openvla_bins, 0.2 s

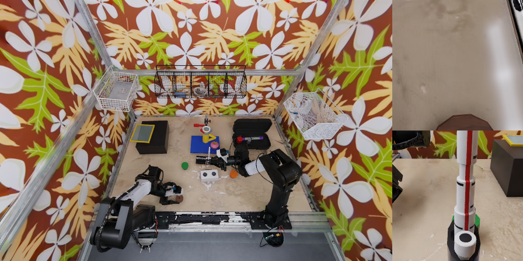R 78 179 868, -99 6 9, 1 -78 63, 8. L -98 362 826, 75 47 47, -10 78 -62, 62. Camera 896, -1 -63 -78

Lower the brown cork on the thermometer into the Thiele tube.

128 128 128 128 128 128 0 128 128 128 128 128 127 165
